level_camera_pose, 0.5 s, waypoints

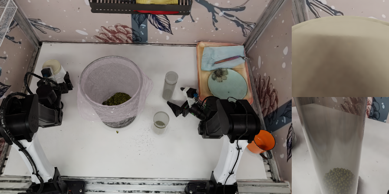R 157 862 428, -74 16 65, 66 4 75, 95. L -410 840 521, -17 20 97, 99 0 17, 95. Camera 915, 2 90 44, 100 -2 0
R539716357426516565566504575095 L398710380483520597599500517095

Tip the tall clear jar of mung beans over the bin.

R532716363425511566566502575096 L401701362484520597599500516096
